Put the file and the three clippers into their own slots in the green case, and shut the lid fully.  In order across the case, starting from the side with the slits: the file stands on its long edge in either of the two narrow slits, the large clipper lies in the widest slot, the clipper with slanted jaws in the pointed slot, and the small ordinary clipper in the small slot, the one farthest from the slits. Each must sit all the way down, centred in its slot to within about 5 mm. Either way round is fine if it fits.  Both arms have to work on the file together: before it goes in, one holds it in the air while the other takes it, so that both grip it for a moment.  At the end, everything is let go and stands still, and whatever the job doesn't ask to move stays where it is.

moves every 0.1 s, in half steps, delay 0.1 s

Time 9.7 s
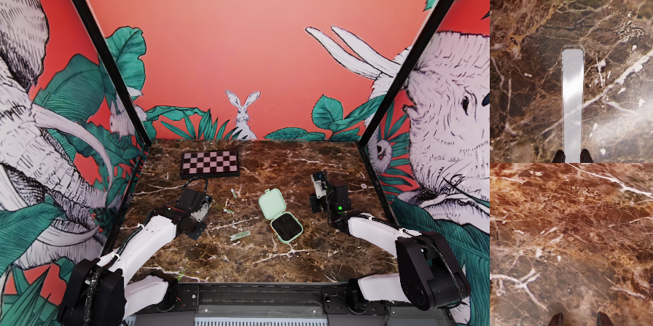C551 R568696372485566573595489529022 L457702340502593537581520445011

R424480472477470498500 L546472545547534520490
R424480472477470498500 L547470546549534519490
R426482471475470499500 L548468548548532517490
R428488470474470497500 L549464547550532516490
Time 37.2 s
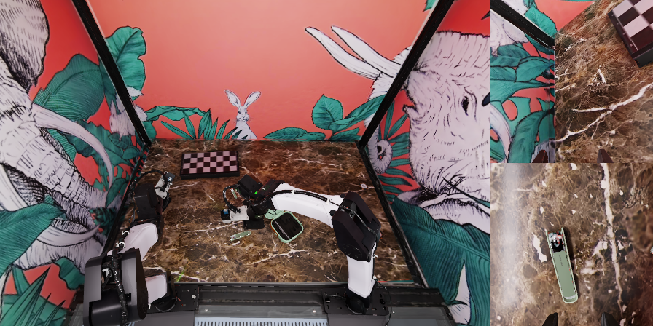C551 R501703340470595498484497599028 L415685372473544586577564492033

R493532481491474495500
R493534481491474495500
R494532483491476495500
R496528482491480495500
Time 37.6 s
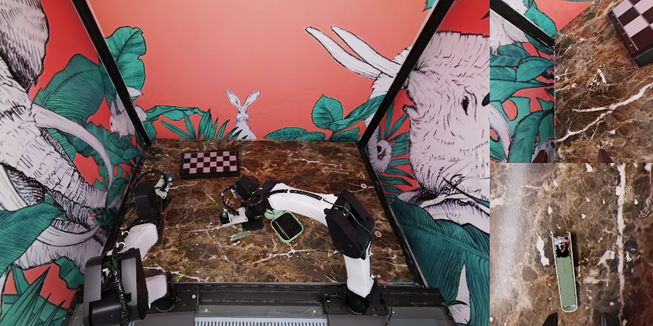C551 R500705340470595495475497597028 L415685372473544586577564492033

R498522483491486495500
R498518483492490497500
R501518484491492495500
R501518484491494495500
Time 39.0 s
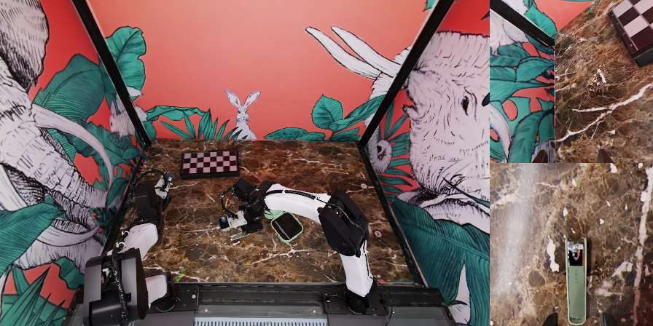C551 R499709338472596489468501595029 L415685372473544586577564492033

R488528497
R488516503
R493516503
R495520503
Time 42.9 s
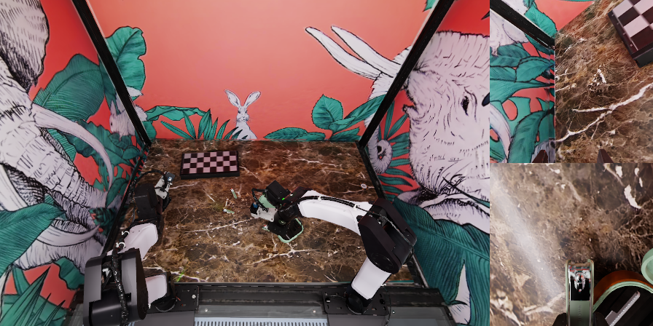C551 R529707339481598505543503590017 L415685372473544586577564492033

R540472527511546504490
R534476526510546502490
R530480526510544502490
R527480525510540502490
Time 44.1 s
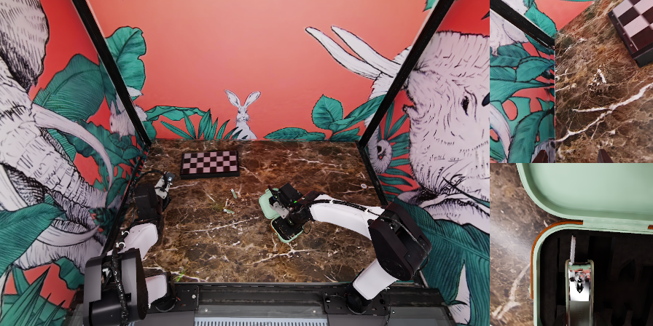C551 R541711341490599513579500561017 L415685372473544586577564492033

R501488524510512502490
R500486522510508502490
R499486521508506503490
R499486521508506503490
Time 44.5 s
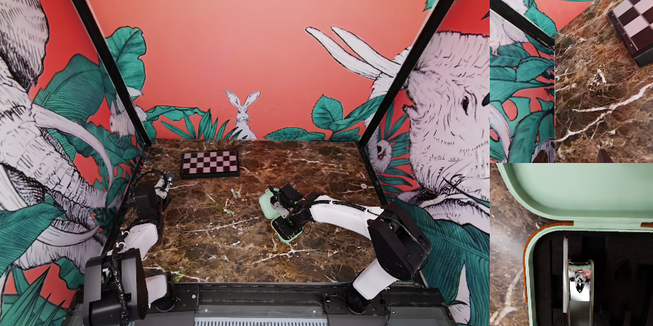C551 R542711342490598514581500559017 L415685372473544586577564492033

R500486518508504503490
R500486518508504503490
R498486514505502502490
R496488511
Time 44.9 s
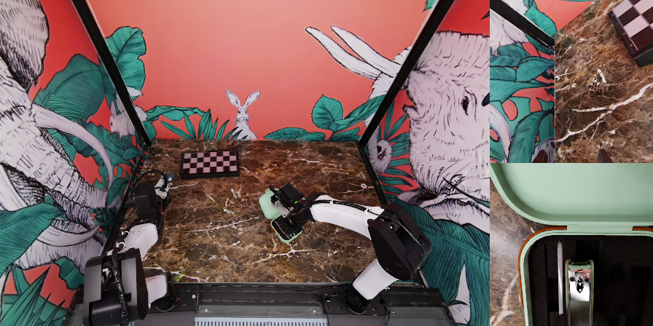C551 R542711343490598516582499557017 L415685372473544586577564492033

R495488509
R495488507
R495490504
R497492504
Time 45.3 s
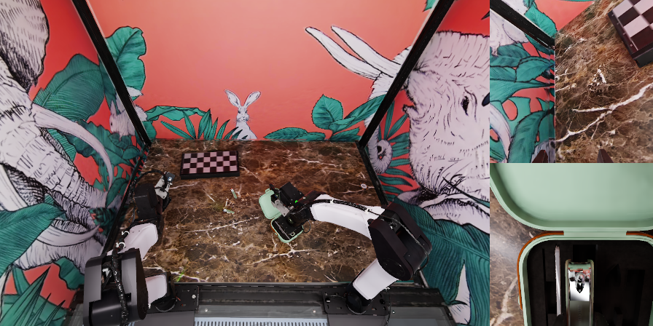C551 R542710344490598517582499557017 L415685372473544586577564492033

R500496500
hold
hold
hold
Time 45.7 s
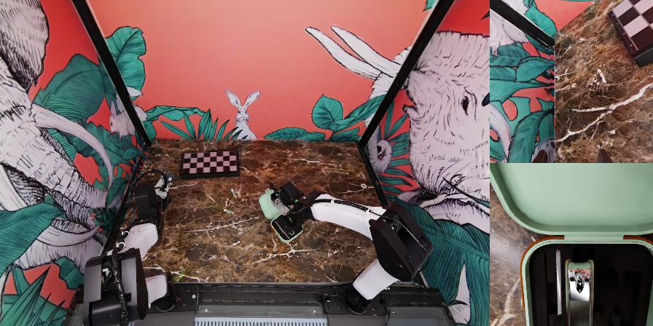C551 R541709344489598518582499557017 L415685372473544586577564492034

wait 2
R502506499
R504512500
R503512501
R503516501
R502522499500500500490
R504524498
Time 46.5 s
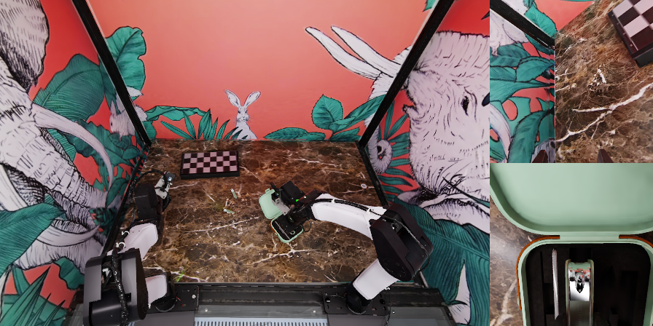C551 R542709345489598518583499556017 L415685372473544586577564492034

R505528496
R505528497
R505526497
R504526498
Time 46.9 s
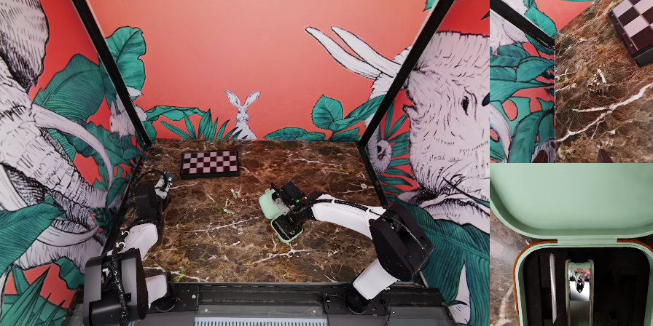C551 R542710346489597519583499556017 L415685372473544586577564492034

R503528496
R501530493499498498490
R498530492500496500490
R499532489506496504490
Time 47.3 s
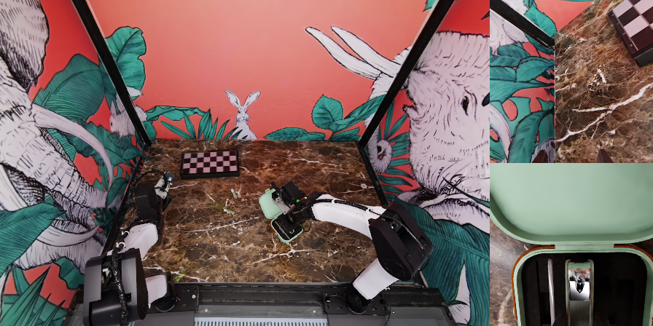C551 R542710346488597520583499555017 L415685372473544586577564492034

R500530491510496506490
R500522496510496506490
R496512502507498505490
R496510500
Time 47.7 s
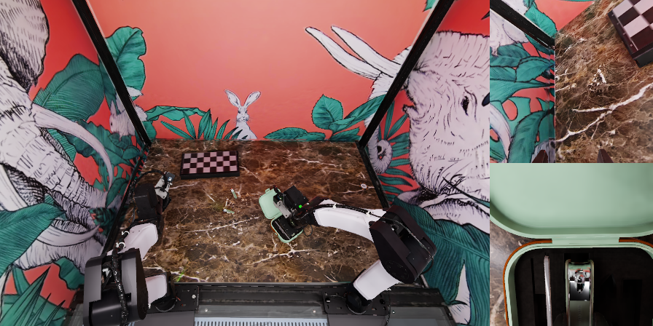C551 R542713345486596523583499555017 L415685372473544586577564492034

R496510497
R497512495
R499512494
R500510496
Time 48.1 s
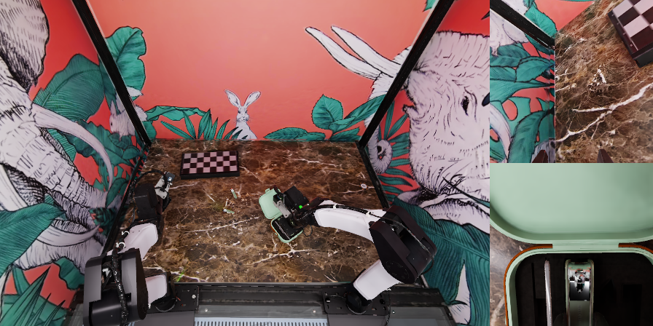C551 R542713346485596525583499555017 L415685372473544586577564492034

R502510495
R502510495
R503510492
R503510492
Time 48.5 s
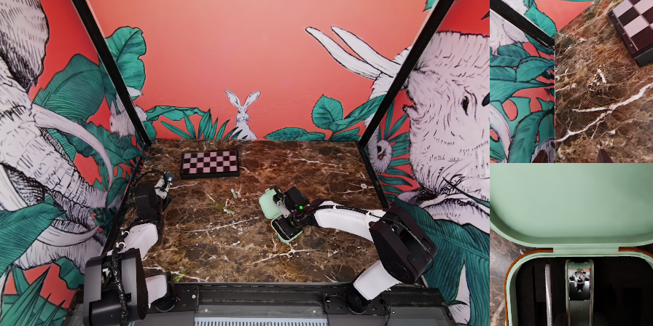C551 R542713346484595526583499555017 L415685372473544586577564492034

R505510491
R502506495
R499500498499500498490
R493492508
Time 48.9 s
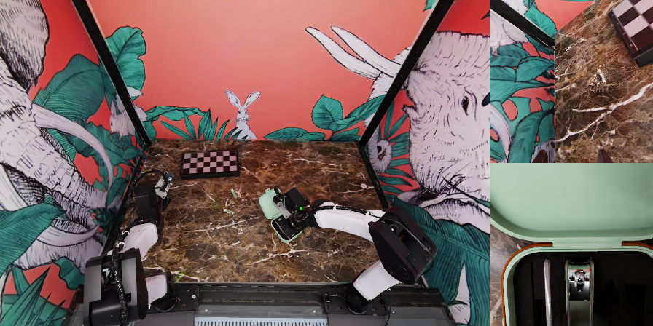C551 R542714345484595525583499556017 L415685372473544586577564492034

R492490511
R491486513
R487482515504500503490
R490476511503500501490
R492472506
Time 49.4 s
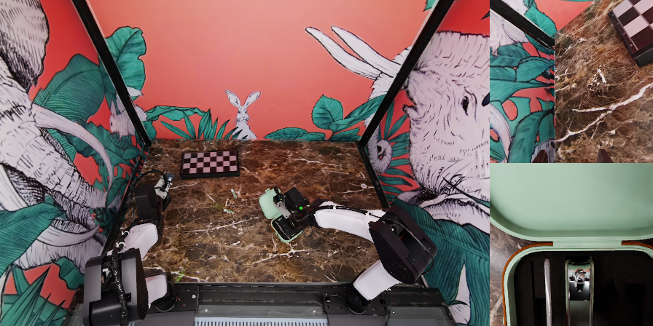C551 R542714345485596525583499556017 L415685372473544586577564492034

R494470501496500495490
R492468497490500494490
R491466495487500491490
R493478495488500493490
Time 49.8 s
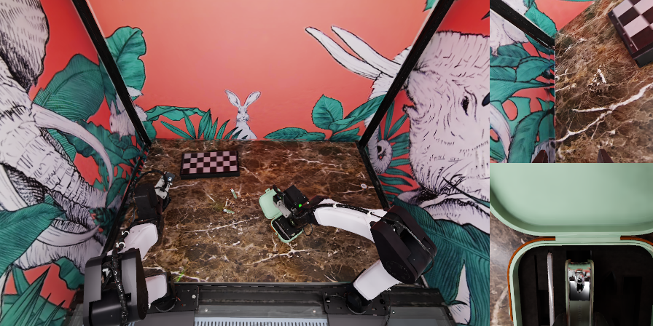C551 R542711345487597522583499556017 L415685372473544586577564492034

R498492492490500494490
R500498491493500495490
R496496497
R494494501
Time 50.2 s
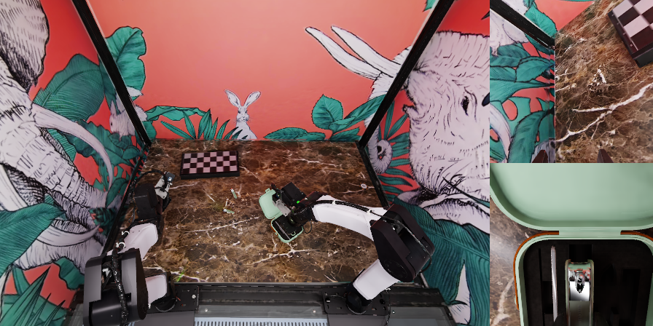C551 R543710344489598518583499556017 L415685372473544586577564492034

R493492503
R493492503
R494494505
R496498502
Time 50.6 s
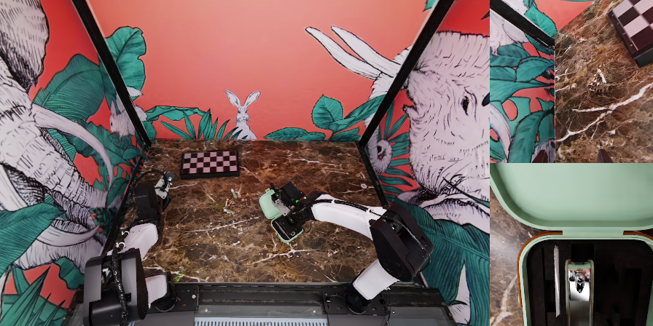C551 R542709344490598517582499557017 L415685372473544586577564492034

hold
hold
hold
hold
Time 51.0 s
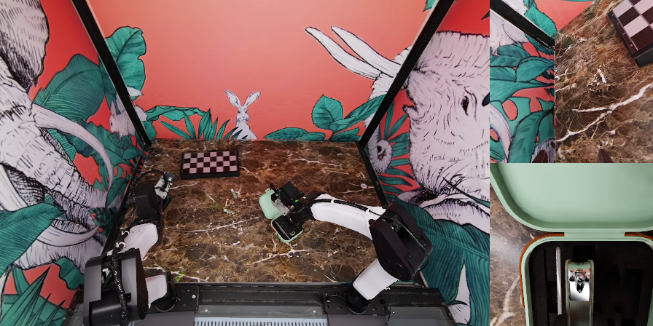C551 R542709344490598517583499556017 L415685372473544586577564492034

R504504505
R505508506501502502490
R507510505
R507514505
R506518504
R508522503
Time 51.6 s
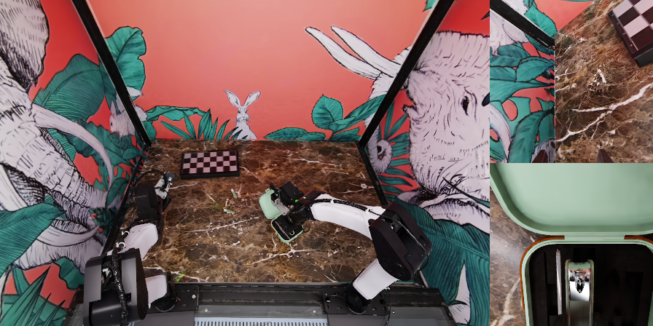C551 R541709344489598518583499556017 L415685372473544586577564492034

R509524500
R512520501
R512518501
R510516502
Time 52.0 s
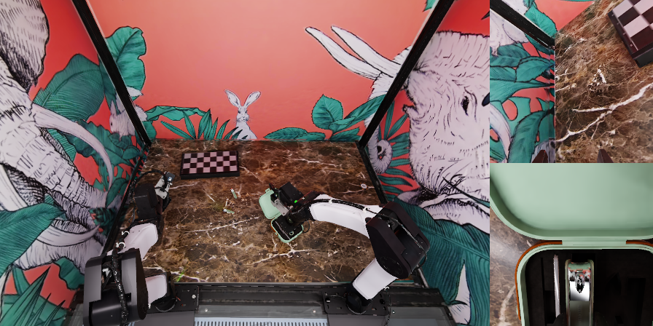C551 R541711345489598518583499556017 L415685372473544586577564492034

R507516501
R504516498502498504490
R503514496504498505490
R503516496509498509490
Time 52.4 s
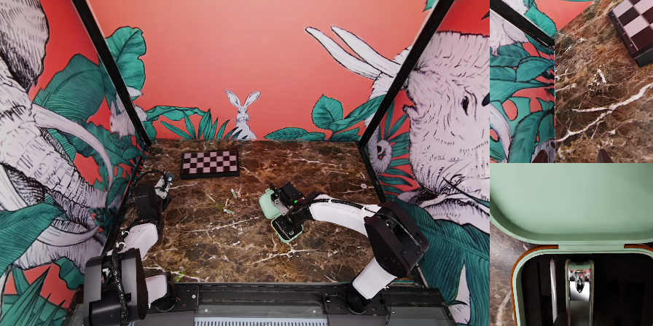C551 R541712346489598519583499556017 L415685372473544586577564492034

R503514496514498511490
R503506501511498510490
R500496504511498508490
R500498504505500506490
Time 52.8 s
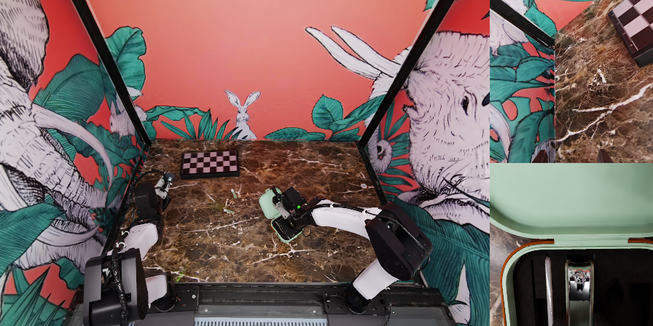C551 R542715345487597522583499555017 L415685372473544586577564492034

R501498502505498506490
R503498501504500505490
hold
hold
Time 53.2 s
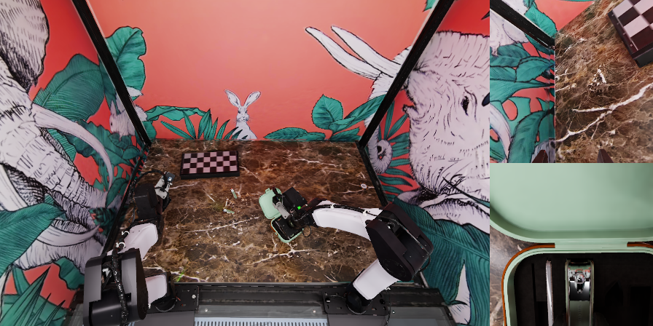C551 R542715345486596524583499555017 L415685372473544586577564492034

hold
hold
hold
hold
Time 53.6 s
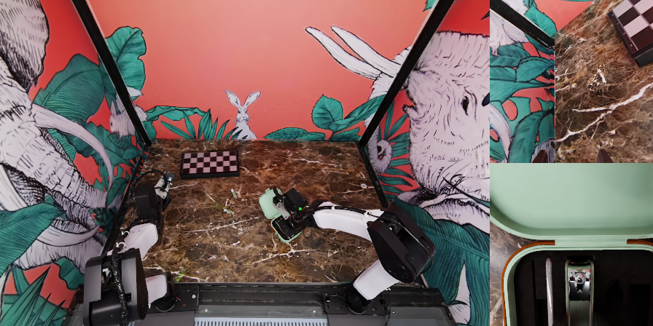C551 R542715345485596525583499556017 L415685372473544586577564492034

hold
R498498501500500500514
R500500500500500500505
hold
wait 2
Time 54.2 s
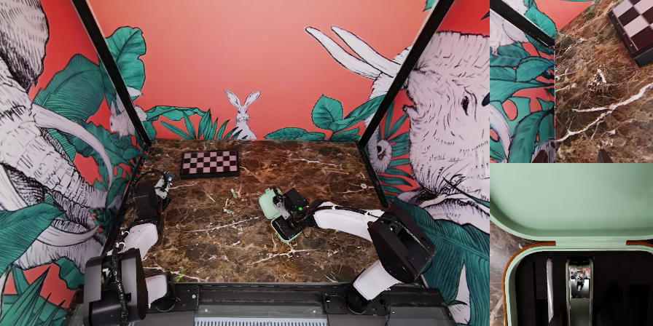C551 R542714345485596525583499556022 L415685372473544586577564492034

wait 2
R503492496
R507486492
R506456488
R506432486
R472424478497502499500
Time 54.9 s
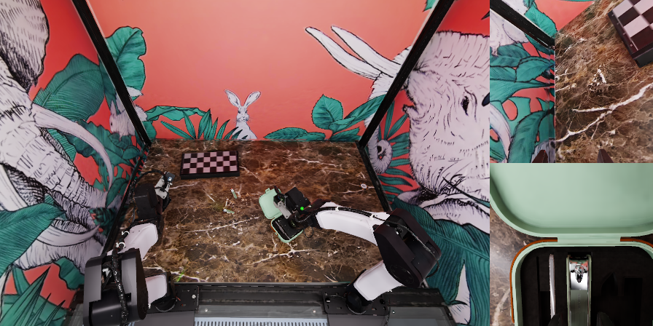C551 R542711345484595526583499556022 L415685372473544586577564492034

R438422472500506500500
R419450483497508499500
R424474503496512497500
R434494529497518495500
